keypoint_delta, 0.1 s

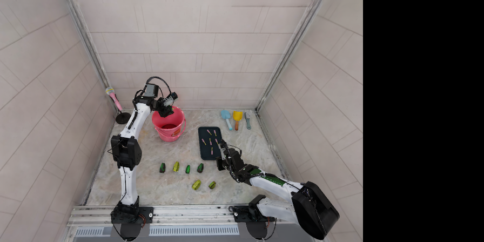R 230 829 406, -24 70 67, -96 -8 -26, 27. L -66 653 645, 54 70 48, -48 -22 85, 51. Camera 892, 0 76 65, 100 0 0

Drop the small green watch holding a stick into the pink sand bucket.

R494504491572483509560487541 L493517516501502493493498512
